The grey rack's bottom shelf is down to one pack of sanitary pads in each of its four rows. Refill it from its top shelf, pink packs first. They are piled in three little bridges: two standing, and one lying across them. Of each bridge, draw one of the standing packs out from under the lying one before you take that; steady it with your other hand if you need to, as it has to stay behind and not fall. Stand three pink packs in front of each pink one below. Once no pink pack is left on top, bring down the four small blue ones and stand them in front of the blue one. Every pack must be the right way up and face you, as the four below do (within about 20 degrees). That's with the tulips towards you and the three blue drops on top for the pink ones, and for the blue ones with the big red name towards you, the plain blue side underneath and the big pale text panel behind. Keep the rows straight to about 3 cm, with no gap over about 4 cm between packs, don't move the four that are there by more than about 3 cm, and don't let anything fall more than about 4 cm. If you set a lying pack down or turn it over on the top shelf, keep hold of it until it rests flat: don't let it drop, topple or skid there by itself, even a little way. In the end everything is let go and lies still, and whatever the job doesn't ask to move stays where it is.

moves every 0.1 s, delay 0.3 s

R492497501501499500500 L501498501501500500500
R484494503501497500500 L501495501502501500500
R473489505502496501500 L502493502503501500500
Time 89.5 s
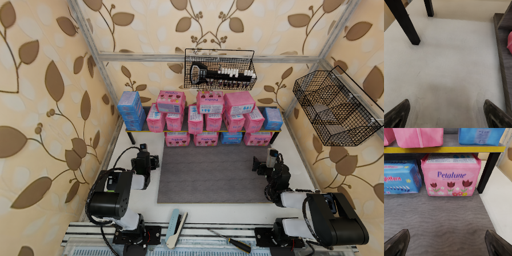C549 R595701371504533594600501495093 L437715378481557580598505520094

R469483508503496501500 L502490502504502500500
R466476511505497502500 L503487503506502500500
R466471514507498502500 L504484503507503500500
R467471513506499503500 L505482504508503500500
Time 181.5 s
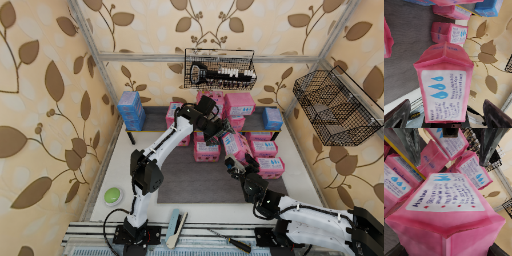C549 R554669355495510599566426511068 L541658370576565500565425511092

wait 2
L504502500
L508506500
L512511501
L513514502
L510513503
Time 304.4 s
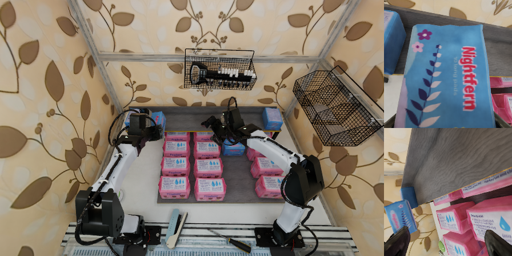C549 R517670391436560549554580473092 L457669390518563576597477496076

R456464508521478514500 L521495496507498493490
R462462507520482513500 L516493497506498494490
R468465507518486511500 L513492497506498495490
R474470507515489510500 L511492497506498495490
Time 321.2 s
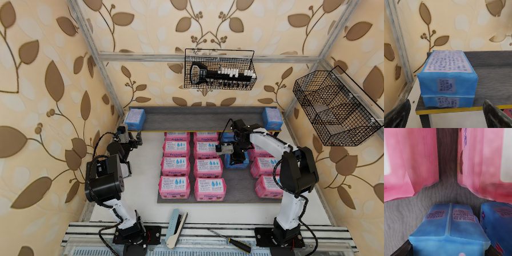C549 R551706369475597499501501600059 L421679401507500600600500493092

L499503514499500499500
L498503510
L499502508
L500502508
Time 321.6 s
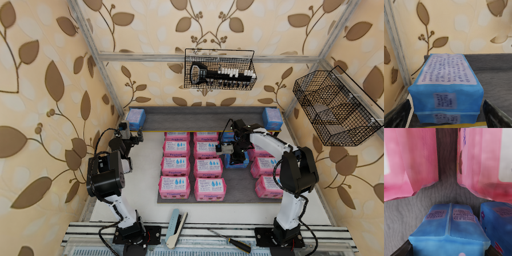C549 R551706369475597500501501600058 L421679407507500600600500493092

L501501508
L501502509
L500502507
L499502504
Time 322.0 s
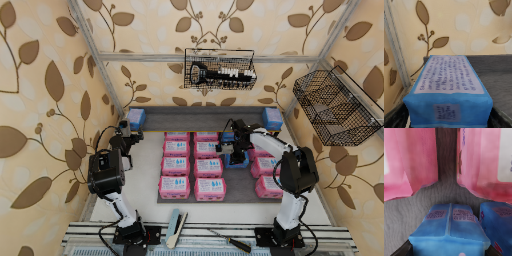C549 R551706369475597500501501600058 L421679410508500600600500492092

L499502502
hold
hold
hold
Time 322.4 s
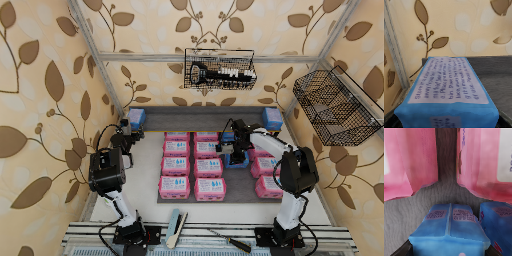C549 R551706369475597500501500600058 L421679412508500600600500492092

hold
R499502500500500500520 L500501500500500500460
R499503500500500500520 L500501500500500500460
R499503500500500500518 L500500499500500500460
R500504499 L500500499500500500460
R500504499 L500500499500500500460
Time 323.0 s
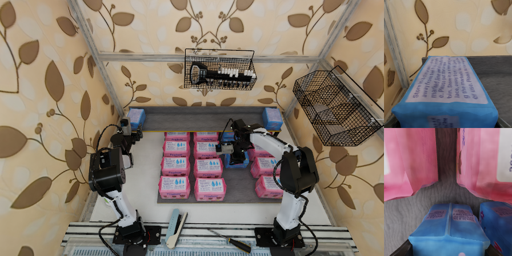C549 R551706369475597500501500600068 L421680412507501600600500493074

R500504499 L500500499500500500460
R500501498 L500496498
R500498498 L500492497
R500495498 L500485490
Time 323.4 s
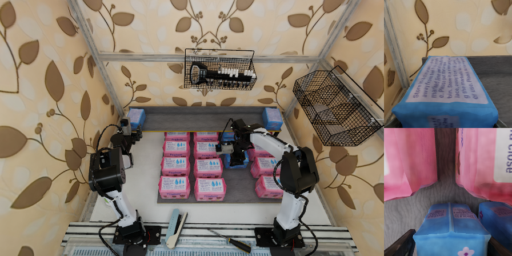C549 R551705370474597500501500600077 L421680412507501600600500493071

R500492499 L500478484
R500488499 L500479484
R500486499 L502482488
R500484498 L500488492
R500483497 L499493494
R500483497 L499492494
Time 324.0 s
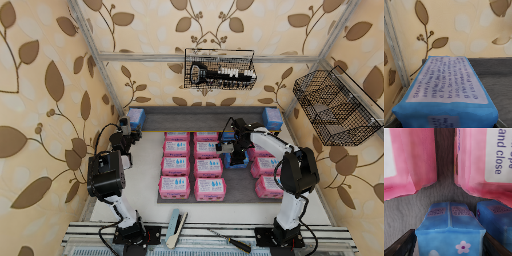C549 R551703370474597501501499600077 L422677410507502600600499493071

R500485496 L499490494503500501490
R500488495 L499489494503500501490
R500492495497501500500 L499489496503501501490
R500493495496502500516 L500491498503501501490
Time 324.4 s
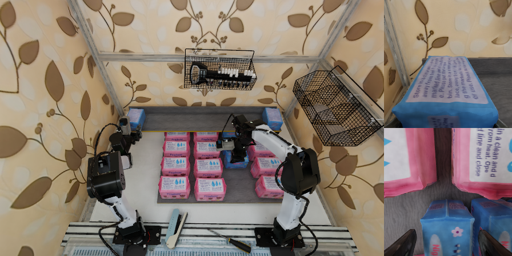C549 R551698371474596502501498600077 L422677409507503600600498493071

R499492496496503500516 L501496499
R498491497496504501509 L501498500
R497493497496505501500
R497497496496504501500
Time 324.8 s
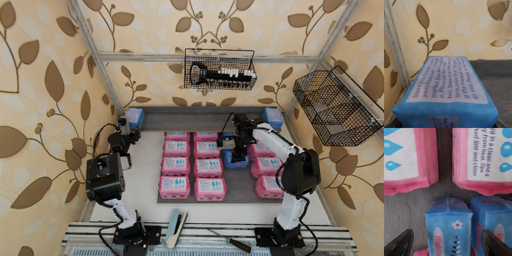C549 R551695370474597501501499600088 L422675408508502600600499492071

R498499496496503501500
R497500496496502501500
R497500497497502501500
R497500498497502501500
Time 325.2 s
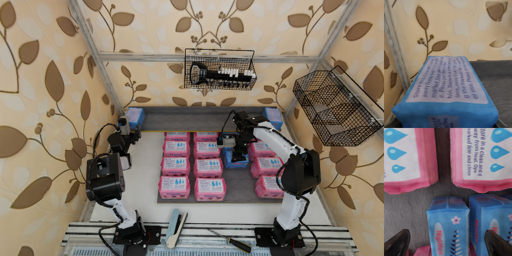C549 R551693370474597501504500600092 L422674408508501600600499492071

R497501498497502501500 L500502500
R497501498 L500502500
R498503499 L500502500
R499504499
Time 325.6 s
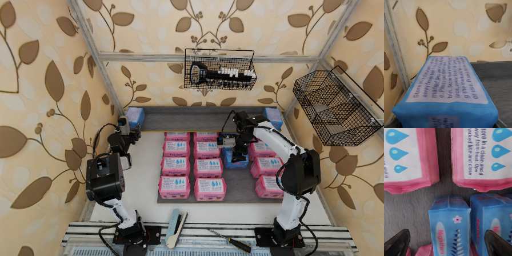C549 R551692370474597501505501600092 L422674408508500600600500492071

R499504500
R499504500
R500504500
R500504501
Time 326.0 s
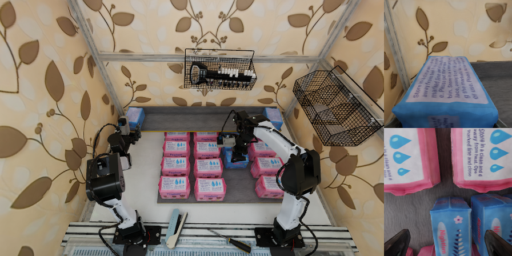C549 R551692369473596500506502600092 L422674408508500600600500492071

R500503500
R500502500
hold
hold
hold
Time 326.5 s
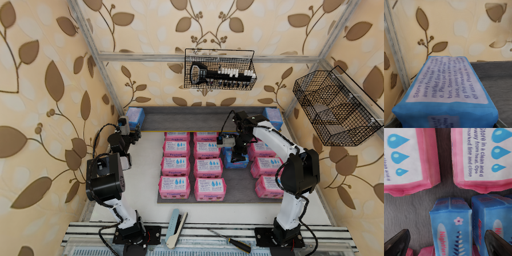C549 R551692370473596499506503600092 L422674408508500600600500492071

R498495500498505501500 L500500492
R495491499495510502500 L501498484
R493487499493514503500 L507494474499500505490
R492486497491516504500 L514483469501500511490
R492486495490517504500 L523480469501501517490
R492487494489518504500 L528485471500502522490
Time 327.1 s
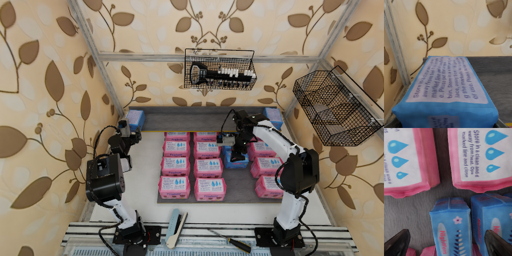C549 R550690370472596499513505599092 L422677404508503600600499492071

R492487494489518504500 L533495475497502525490
R491487494489518504500 L535502477495501527490
R491486494489518504500 L534505479494499528490
R491486494489518504500 L532506480493498528490
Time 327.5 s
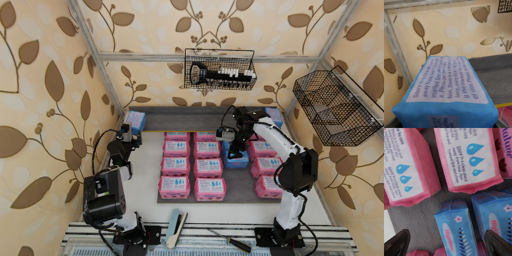C549 R548686370468595497527512596092 L429669394509500600599514491071

R490486494489518504500 L530508481493497529490
R490486494488518505500 L528510482493497529490
R489486494488518505500 L528513482492497530490
R489486494489518505500 L527515483492496530490
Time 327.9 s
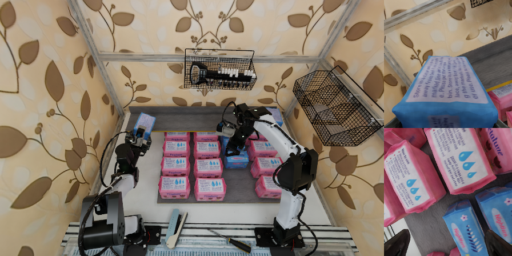C549 R546681370464593495543521588092 L442666387513503599592538487071

R489485494489518504500 L527514483492496530490
R489485495489518504500 L525514483492496530490
R488484496489518505500 L524514483493495531490
R488485496489518505500 L523511484494495531490
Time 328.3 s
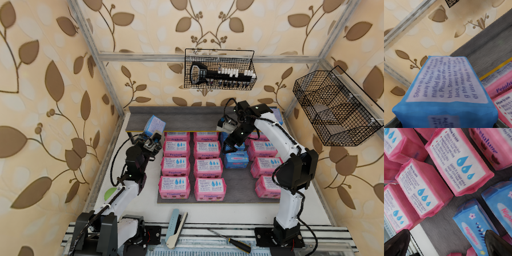C549 R543677369459591494557531576092 L455666381514508599578561484071

R489486496489517505500 L523508484495495531490
R488486496489517505500 L522504485496495531490
R488485496490517505500 L522498486497495530490
R488485496490517505500 L522493487499495529490
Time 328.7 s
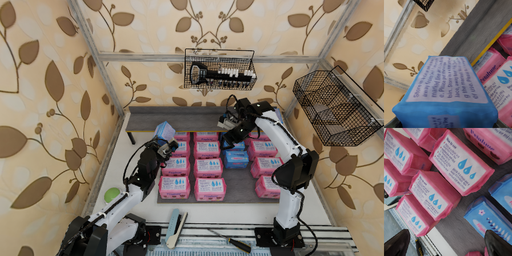C549 R541671369454589493569541560092 L468670374513518598555581478071

R487484497490517505500 L523495488498495530490
R487483498490518505500 L523499488498495531490
R487482498490518505500 L523501488497495531490
R488484498490518505500 L522500487498495531490
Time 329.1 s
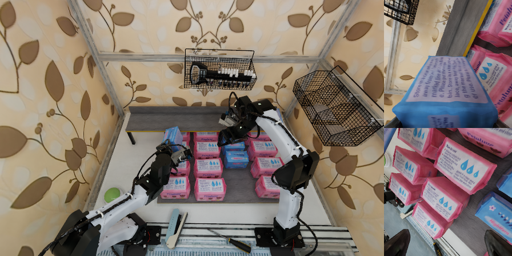C549 R538667368450586493576547545092 L478670369510521597534591476071

R488485498490517505500 L522499487498495531490
R488485499490517505500 L523499486498496531490
R487483499491517505500 L523499486498496531490
R486483500491517505500 L522500486498496532490
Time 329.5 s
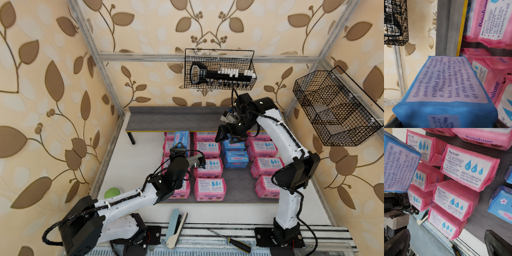C549 R536663368446584495581553526092 L489671364506525597507596475071

R484486500490517505500 L522501485499497532490
R483488500490517505500 L520501485499497532490
R486493501493512504500 L510501489499497526490
R487498503496508504500 L507499491499496524490
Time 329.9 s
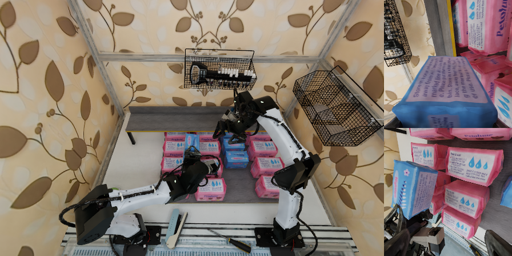C549 R533658368443582497582557507092 L501671360502527596482595474071

R488500505499505503500 L505499492500496523490
R488502505501503503500 L508499491500497522490
R489503503501502502500 L506500491500498520490
R491504503 L501500492500498518490
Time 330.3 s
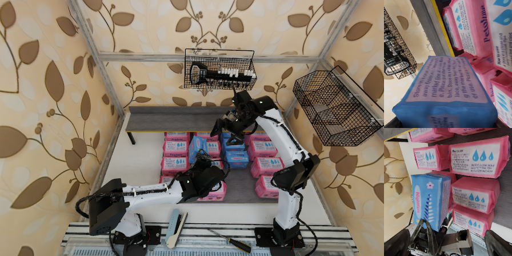C549 R530657367441580497580559491092 L508671357497528596463589473071

R492501504503500502500 L500498494501497516490
R493501504504500502500 L500498494501497516490
R494500503504500502500 L501498494502498515490
R494501502504500502500 L501498494502498514490
